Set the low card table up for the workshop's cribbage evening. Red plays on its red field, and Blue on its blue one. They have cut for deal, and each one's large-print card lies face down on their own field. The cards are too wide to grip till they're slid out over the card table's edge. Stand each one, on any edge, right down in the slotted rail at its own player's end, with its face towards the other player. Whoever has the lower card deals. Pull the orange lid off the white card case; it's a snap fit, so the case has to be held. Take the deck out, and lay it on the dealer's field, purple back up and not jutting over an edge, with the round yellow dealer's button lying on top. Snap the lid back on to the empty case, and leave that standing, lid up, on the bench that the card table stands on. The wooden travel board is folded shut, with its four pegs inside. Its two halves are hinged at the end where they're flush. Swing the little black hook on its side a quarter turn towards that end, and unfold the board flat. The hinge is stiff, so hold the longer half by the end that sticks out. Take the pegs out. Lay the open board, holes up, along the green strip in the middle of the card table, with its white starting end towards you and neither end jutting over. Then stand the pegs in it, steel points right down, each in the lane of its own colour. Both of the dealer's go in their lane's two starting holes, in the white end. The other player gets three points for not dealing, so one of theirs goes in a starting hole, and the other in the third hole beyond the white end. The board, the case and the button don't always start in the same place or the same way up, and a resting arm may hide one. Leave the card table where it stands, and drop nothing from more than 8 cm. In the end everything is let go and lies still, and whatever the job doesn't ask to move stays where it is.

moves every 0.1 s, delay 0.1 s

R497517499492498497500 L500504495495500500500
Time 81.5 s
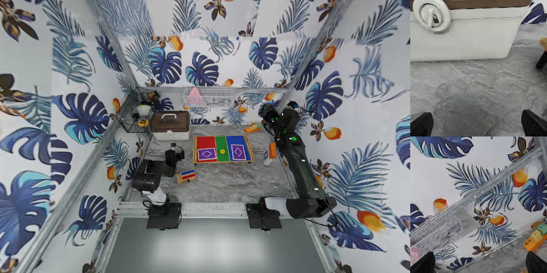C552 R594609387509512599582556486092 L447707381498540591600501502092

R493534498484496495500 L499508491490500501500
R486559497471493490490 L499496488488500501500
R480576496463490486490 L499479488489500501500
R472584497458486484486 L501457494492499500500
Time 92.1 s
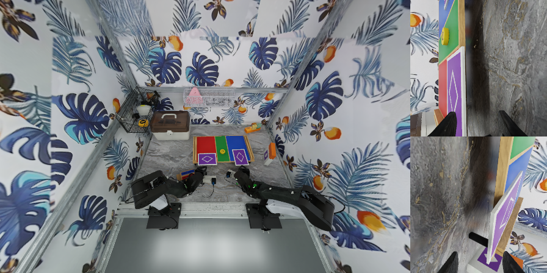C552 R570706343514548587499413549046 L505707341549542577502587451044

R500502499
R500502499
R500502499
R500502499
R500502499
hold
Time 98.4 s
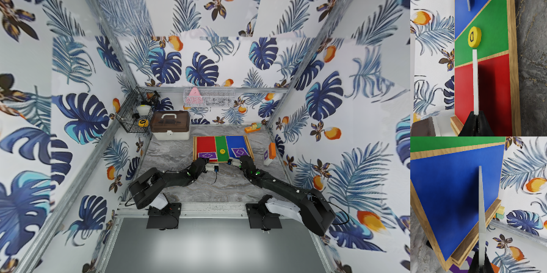C552 R572691358514548586499413549004 L509696357548542577503587451004

L499502499
R501500497497500500497 L496505496495500503497
R502500494494500499497 L493508493492500506497
R499485496495500507497 L491499494487497504497
R497472499497501516497 L490489495482494502497
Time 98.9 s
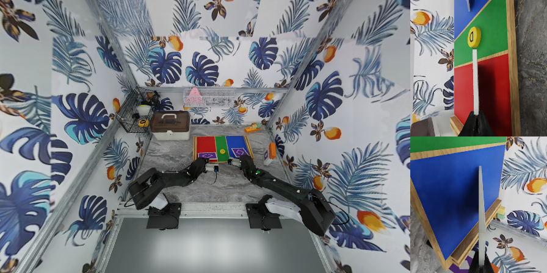C552 R572690358513551585499414552004 L509696356548544576503585448004

R499456509503506536497 L488479506474486494497
R501443520509512552497 L486470516469478487497
R509434530515518566497 L480460526467468480497
R512428535519520573497 L477452530467462475497
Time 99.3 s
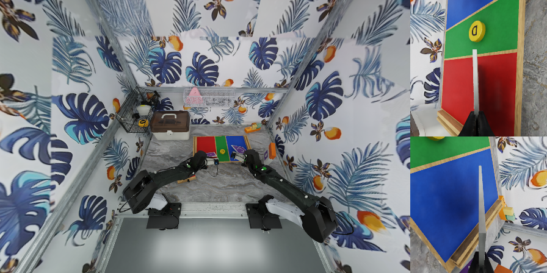C552 R574682361503555584531420551004 L507690359543559568515570430004

R516430537522519574497 L471451530468457473497
R517429539527516573497 L464452528468454472497
R517441537529512568497 L461460523468451469497
R520454535529509562497 L460466521469448467497
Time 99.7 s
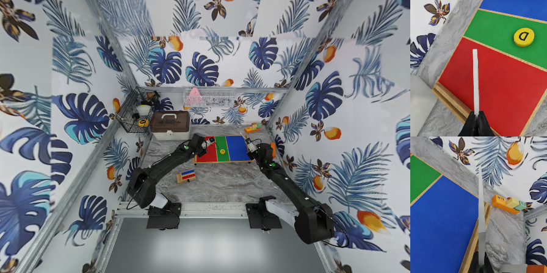C552 R583671371494542591586455526004 L500675370533571562560535428004

R521472528526507555497 L457479520470446466497
R522479524524507549497 L455486520471444467497
R520481520524507541497 L458491521478449470497
R519483518523507533497 L463490523484454474497
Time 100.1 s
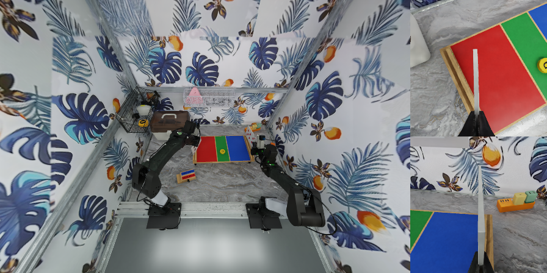C552 R591676379490528596599504509004 L486671378524582552594492468004

R514490512520506521497 L476494521494468483497
R511497508516505511497 L487497521502480490497
R506500503511503504497 L495501514505490496497
R504502502508503501497 L497505509505496500497
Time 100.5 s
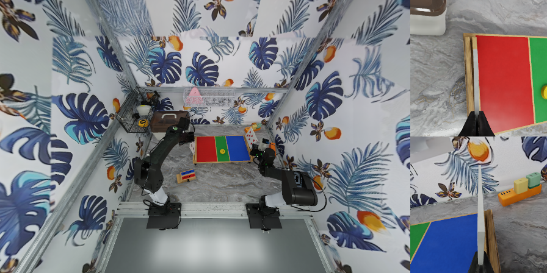C552 R595688382490524597596528503004 L479676381521586547597474503004

R504491502509503499497 L497499509506498501497
R505486501509503498497 L497490512507498501497
R505485500508503498497 L498484514509498501497
R505485500507503498497 L498484514509498501497
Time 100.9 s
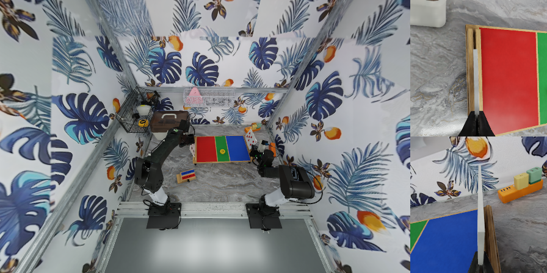C552 R595690382490522597596528503004 L479680380521587545597475504004

R505485500507503498497 L497484513509498501497
R505485501507503498497 L497484513508498501497
R505485501507502498497 L497485511507498501497
R503485501506502499497 L497487509506498501497
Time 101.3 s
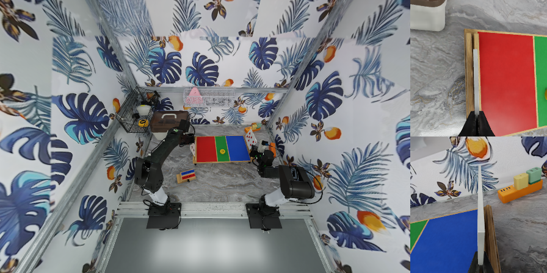C552 R595690382490521597596528503004 L479679381522586547596474503004

R503487501505501499497 L497488507505499501497
R502491501504501499497 L498489505504499500497
R501493500 L499491503
R501495500 L499494501
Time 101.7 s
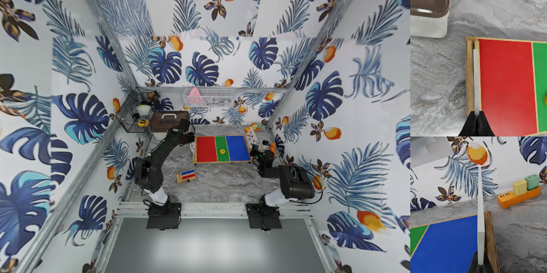C552 R595687382492518598596527503004 L478677383520584550597475503004

R500498500 L499496499
L499497499
L500497498
L500498498
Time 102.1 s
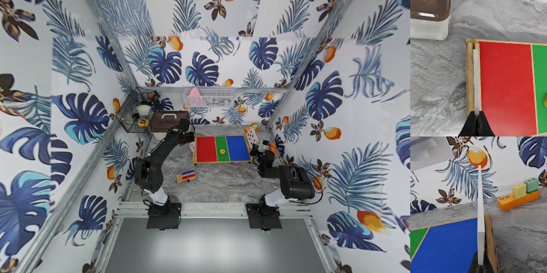C552 R595686382492516598596527503004 L478676384520584551597474504004

L500498498
hold
L501502499
L501503499
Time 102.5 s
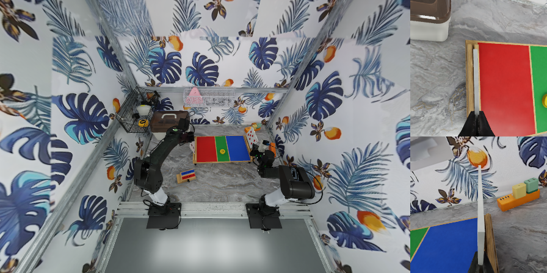C552 R595686382492516598596527503004 L478675384520583552597474503004

L501503499
L501502499
L501502499
L501502499
L501502499
R500499500501500500497 L501503500
R501497500502500500497 L501503501500500500497
R502500500 L501505502501499499497
R502503499503500501497 L501507503
R503508499501501501497 L501512502
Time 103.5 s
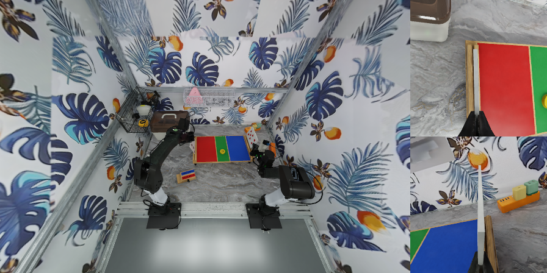C552 R596685382492514599596526504004 L478675384521583552596474504004

R502512499 L501516501
R502509500 L500518500
R502506500501500501497 L500518500
R502508500 L500515499500500500497
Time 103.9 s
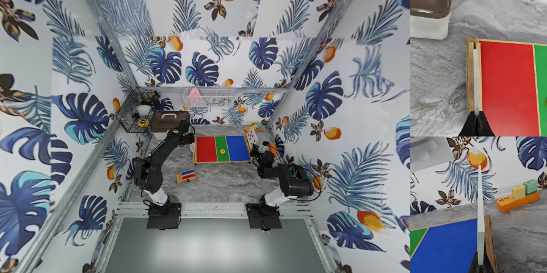C552 R596687382493513599596526504004 L478680384520583552596474504004

R501511500501500501497 L500511498
R500516500 L500506499
R500518500499500501497 L500504499
R500516499498500501497
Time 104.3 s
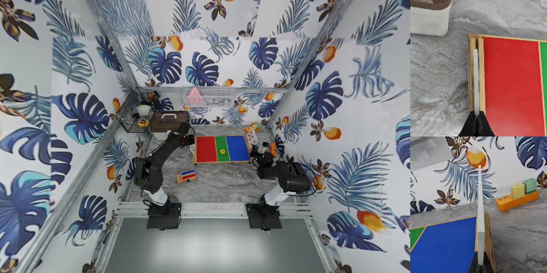C552 R596690382493513599596526504004 L478683383520584551596474504004

R500513499497500501497
R500510499
R500510499
R500510499
